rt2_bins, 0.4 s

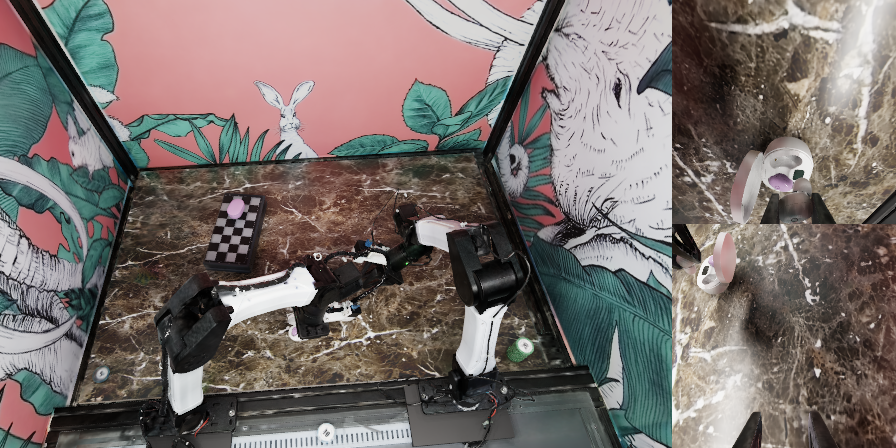R 282 -111 52, -18 75 -64, 98 6 -20, 27. L 167 41 60, 1 17 -98, -99 -15 -3, 19. Camera -166 -9 986, 56 -4 -83, -7 -100 -1

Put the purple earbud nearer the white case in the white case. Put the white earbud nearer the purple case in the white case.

0 128 128 128 128 128 128 213 132 128 119 129 127 131 215
